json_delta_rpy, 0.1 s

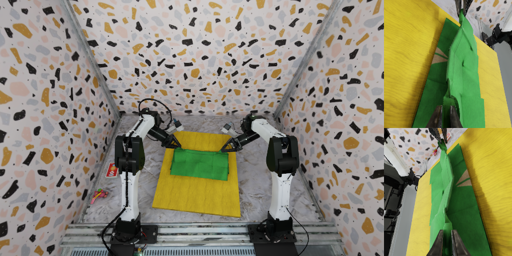R 354 -115 148, -27 87 -41, 67 -14 -73, 11. L 377 117 146, -27 -81 -52, -83 -8 55, 11. Camera -124 60 878, 65 -2 -76, -1 -100 1

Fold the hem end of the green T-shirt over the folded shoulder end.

{"right": {"position": {"x": 0.7, "y": 0.0, "z": 0.9}, "rotation": {"roll": 0.2, "pitch": -0.1, "yaw": -0.2}, "grip": 0.00}, "left": {"position": {"x": 0.4, "y": 0.0, "z": 0.0}, "rotation": {"roll": -0.1, "pitch": 0.1, "yaw": 0.2}, "grip": 0.00}}
